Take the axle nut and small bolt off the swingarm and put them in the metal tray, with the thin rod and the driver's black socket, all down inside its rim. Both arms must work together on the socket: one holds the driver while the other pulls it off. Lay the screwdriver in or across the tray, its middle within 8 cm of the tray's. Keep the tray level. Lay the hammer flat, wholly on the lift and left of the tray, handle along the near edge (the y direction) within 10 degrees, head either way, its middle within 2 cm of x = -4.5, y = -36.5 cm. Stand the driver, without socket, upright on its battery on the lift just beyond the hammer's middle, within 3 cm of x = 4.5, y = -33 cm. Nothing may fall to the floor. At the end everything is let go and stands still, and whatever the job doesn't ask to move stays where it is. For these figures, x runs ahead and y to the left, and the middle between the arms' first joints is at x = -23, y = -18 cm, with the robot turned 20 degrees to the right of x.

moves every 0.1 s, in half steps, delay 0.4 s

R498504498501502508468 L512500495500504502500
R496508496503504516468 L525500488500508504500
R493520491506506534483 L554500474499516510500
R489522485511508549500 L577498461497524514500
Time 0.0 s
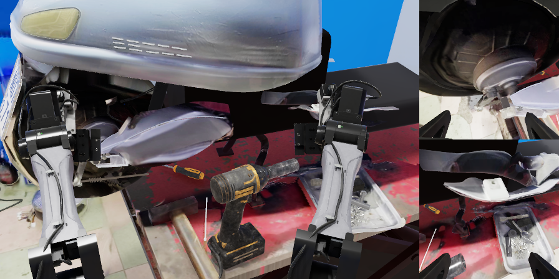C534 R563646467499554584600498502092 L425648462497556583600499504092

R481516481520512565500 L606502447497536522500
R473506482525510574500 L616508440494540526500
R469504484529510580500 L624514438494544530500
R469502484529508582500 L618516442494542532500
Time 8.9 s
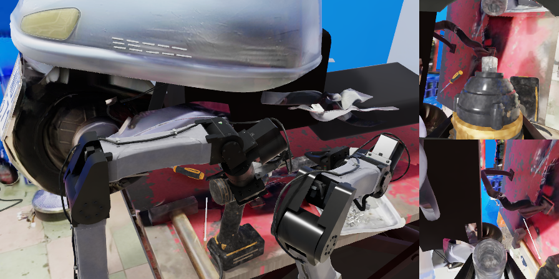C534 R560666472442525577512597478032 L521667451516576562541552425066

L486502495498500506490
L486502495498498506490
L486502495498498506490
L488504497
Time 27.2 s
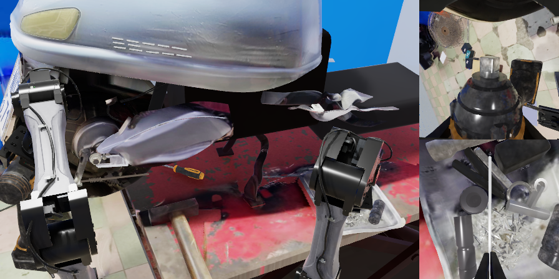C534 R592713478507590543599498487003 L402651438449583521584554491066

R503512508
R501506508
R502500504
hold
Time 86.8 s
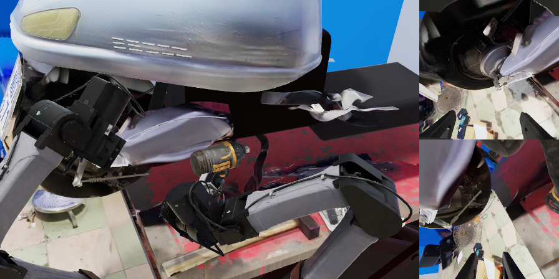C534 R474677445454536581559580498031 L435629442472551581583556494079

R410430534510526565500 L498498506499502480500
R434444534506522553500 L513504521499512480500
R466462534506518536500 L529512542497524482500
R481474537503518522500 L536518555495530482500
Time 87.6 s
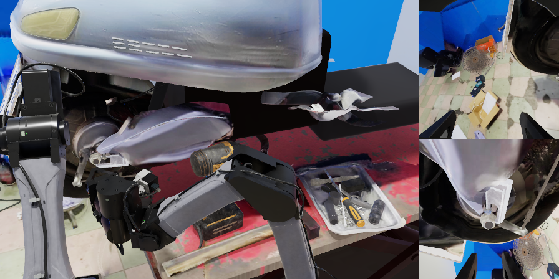C534 R437660451459502591505600500031 L407619423434546560574551543079

R499508510 L532520554495526484500
R499508508 L529520548495522486500
R497510508 L526514536497520488500
R497512508 L523510520501516490500
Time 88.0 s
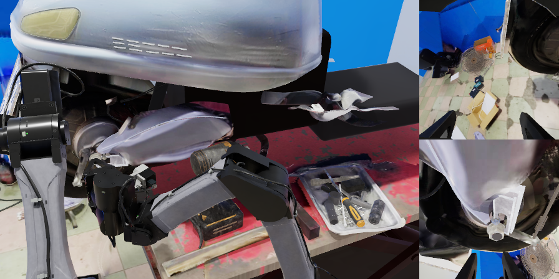C534 R436658455463499593500600501031 L408620424436547561576551541079

R497510508 L517506509503510492500
R502504506 L512502503502506494500
R502500504 L506502498
L502500496
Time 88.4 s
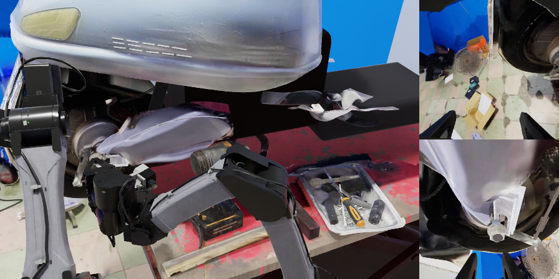C534 R436658456464499593500600501031 L410622429442551563580549534079

L500500496
L500500494
L498500494
L498500494
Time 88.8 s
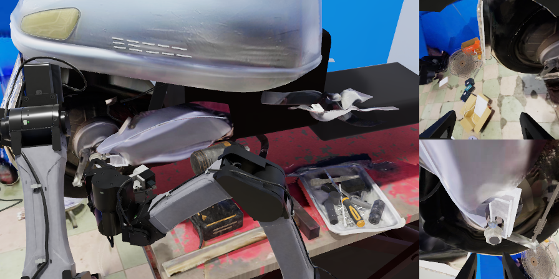C534 R436659456465499594500600501031 L412622431446552566583547531079

L498500494
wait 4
R498506506
R497510512498502498500
R495512518
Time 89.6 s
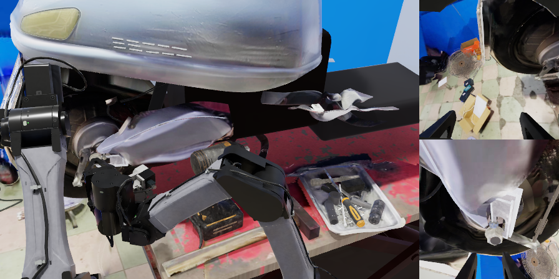C534 R436658457466499594500600501031 L412622431446552566583546531079

R495512520498504498500
R495510518
R495506516500502500500
R495504514
R493502512500502502500
R493500512
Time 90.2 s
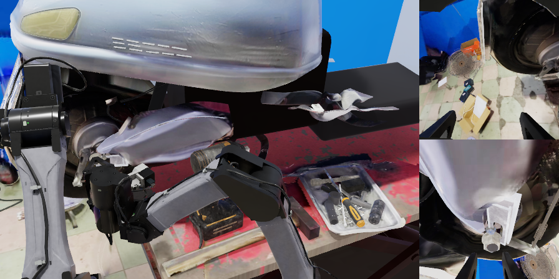C534 R435660459468500595501600501031 L412622431446552566583546531079

R493500512500502504500
R495502510
R498502506
R500504504
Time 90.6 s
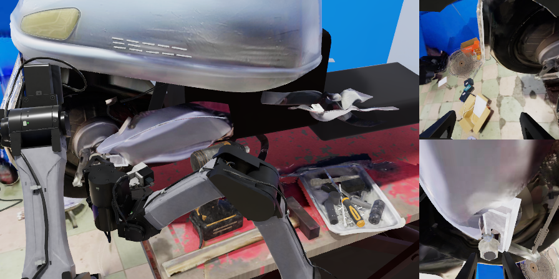C534 R435660461469500595501600501031 L412622430446552566583546531079

R500504504
R500504504
R500504504
R500504504
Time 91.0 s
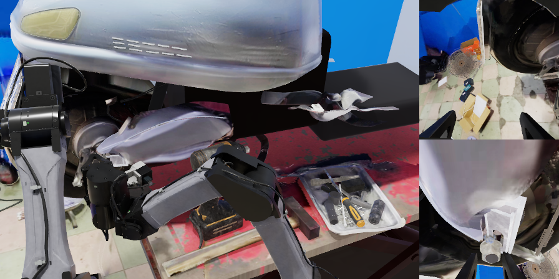C534 R434660462470499595500600501031 L412622430446553566583546531079

R500504504
R502504502
R502504502
R502504502
R502504502
R502504502
R502506504
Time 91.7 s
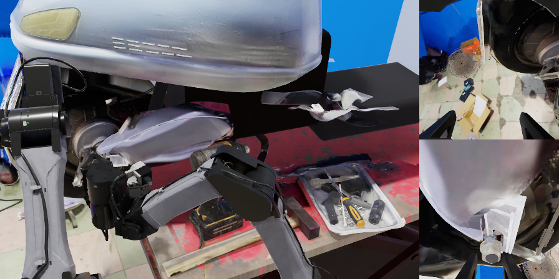C534 R434660462470499595500600500031 L412622430446553566583546531079

R502508504
R502508504500500498494
R502508504500500498494
R504506504
R504502504
R504502504
R504502504
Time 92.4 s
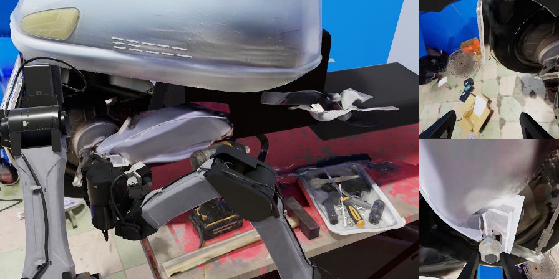C534 R434660462470500595500600500026 L412622430446553566583546531079

R504502504500502498476
R504502504500502498476
R504502502500500498480
R502502502500500498480
R502502502500500498480
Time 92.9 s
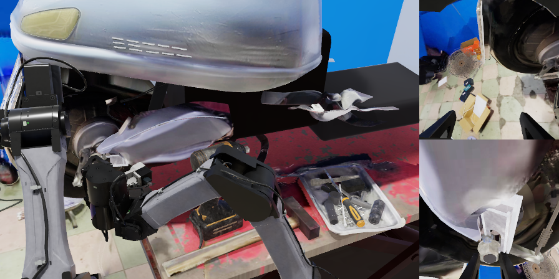C534 R434660462470500595500600500023 L412622430446553566583546531079

R504502502
R504502502
R504502502
R504502502
R502504502
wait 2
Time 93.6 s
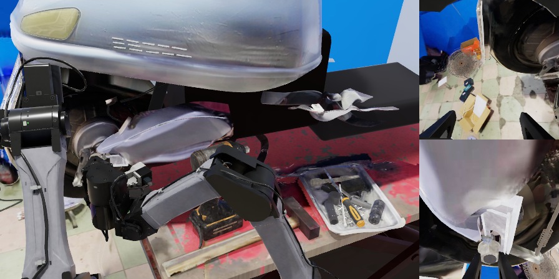C534 R434660463470499595499600500021 L412622430446553566583546531079

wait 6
R502502500505500482490
R502502500508502466490
R502502498518502437490
R502502498526502414490
R502502496531502392490
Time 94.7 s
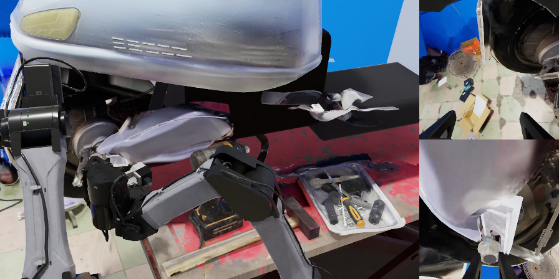C534 R434660463469499595500600501021 L412622430446553566583546531079

R502502496534502382490
R500500500500500500490
R500500500500500500490
R500500500495500516490
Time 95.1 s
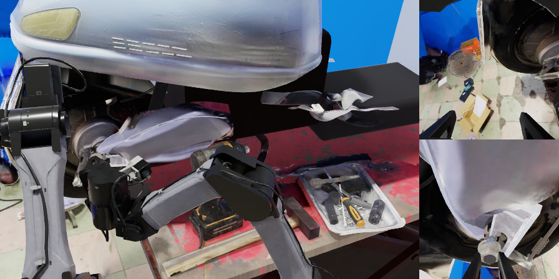C534 R434660463469499595524597509021 L412622430446553566583546531079

R500500500497500508490
R500500500497500508490
R500500498500500498490
R500500498503500490490
